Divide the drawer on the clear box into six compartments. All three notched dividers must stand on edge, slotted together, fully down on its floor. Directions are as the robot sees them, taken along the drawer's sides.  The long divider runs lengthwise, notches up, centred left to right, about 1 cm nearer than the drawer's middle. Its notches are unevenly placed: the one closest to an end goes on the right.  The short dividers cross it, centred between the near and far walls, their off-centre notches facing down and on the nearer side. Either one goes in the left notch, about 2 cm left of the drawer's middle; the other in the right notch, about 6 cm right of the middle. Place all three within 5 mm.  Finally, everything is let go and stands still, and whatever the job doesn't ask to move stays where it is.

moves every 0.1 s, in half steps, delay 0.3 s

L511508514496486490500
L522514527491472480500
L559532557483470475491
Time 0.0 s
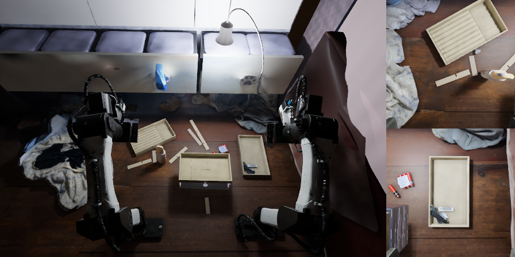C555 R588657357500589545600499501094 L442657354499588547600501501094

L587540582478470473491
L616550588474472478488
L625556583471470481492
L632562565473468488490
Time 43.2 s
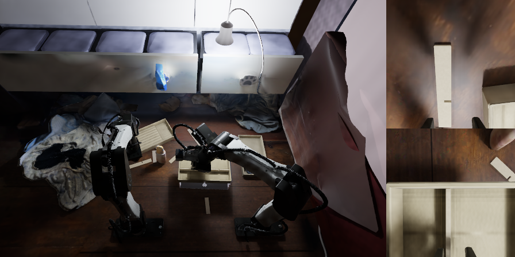C555 R506695341457590501500499600020 L436721358497600499462500593032

R514504483493500493500 L506544497503506497500
R514504486494500494500 L508540494500506497500
R513502487494500494500 L507530493500506497500
R510502490 L507526490
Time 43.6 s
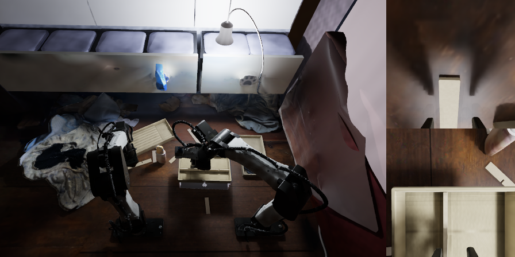C555 R506693341457590502500498600021 L434728356499600500461500592032

R507500493 L507520490
R504500496 L507518490
L506516491
L506514491
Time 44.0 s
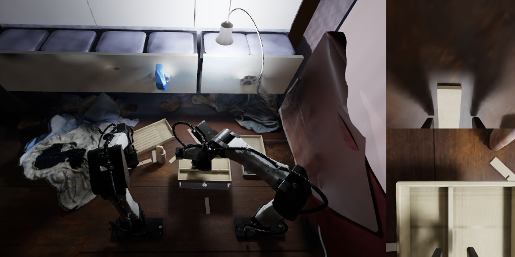C555 R508694340459591499500501600021 L434730355500600500462500592032

L507514490
L507514490
L506512491
L503508497
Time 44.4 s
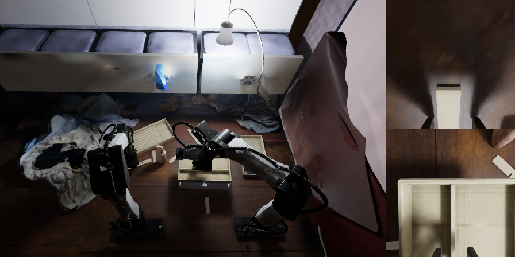C555 R508694339460592499500501600021 L434731355500600501462499593032

L501506499
L501506499
L501506499
L503506500
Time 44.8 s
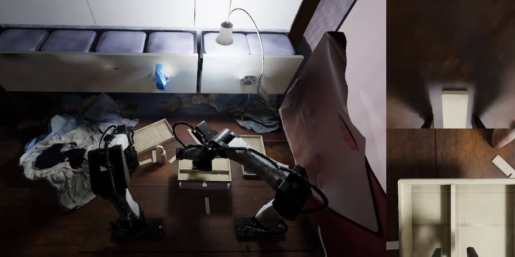C555 R508694339460591499500501600021 L435731354500600500463500593032

L503506500
L503506500
L501506499
L503506500
L503506500
L503506500
L503506500499500499495
L503506500499500499495
L503506497499500499491
L504504496499498499491
L503504494497500497491
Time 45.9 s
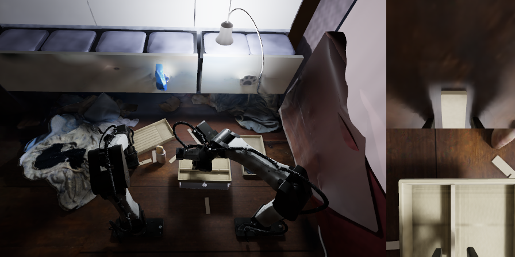C555 R508693339459591499500501600021 L435731355500600501464499593028

L503506494497500500491
L503504494497500500491
L503504494497498500492
L503504494497498500495
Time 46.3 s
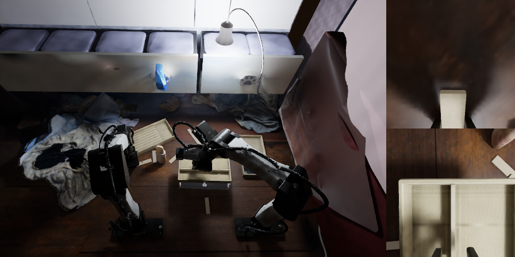C555 R508693339459591499500501600021 L435731355500600501464499593018

L503504494497498500495
R514494503506496491500 L505500480491498497506
R528488505511492480500 L508494469486498495500
R527458518535480470500 L512472479490496493500
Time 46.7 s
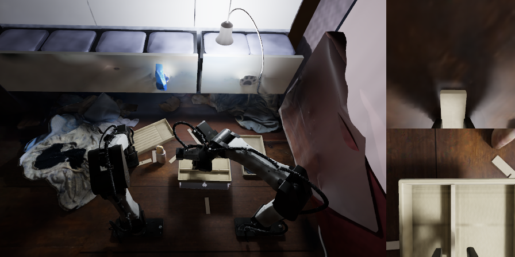C555 R508693339459591499500501600021 L435731355500600501464499593017

R522432532559468463500 L517450488494494492500
R514414522577458450500 L519410524515490487500
R519410513588456438500 L515370568539484485500
R538420487594458424506 L514328597566480484500
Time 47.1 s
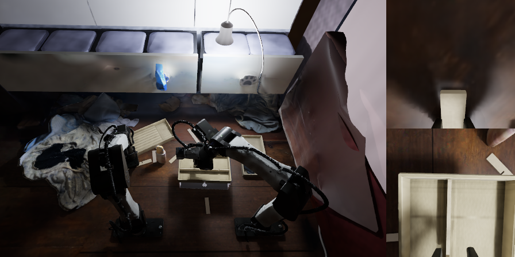C555 R508687341464593508492488599021 L436731353503600498464503593017

R559432471597464415506 L512302605580478481500
R574436455604464414505 L515290590585480476500
R576430451608462418500 L518282585587484476500
R565432451604460434500 L522274569585490476500
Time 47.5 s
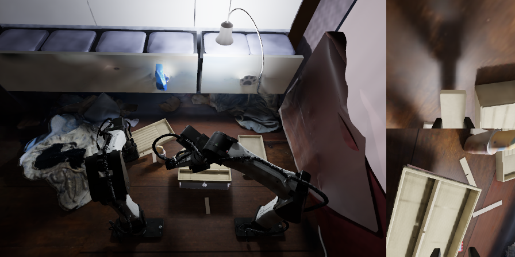C555 R505674335480590539459456580026 L438714364510597521458485589017

R555438453597458444500 L525264555586494478500
R539450471577468461500 L538280526576502477500
R528458486561476472500 L554300502565510477500
R521470507544490481500 L590362482539524471500
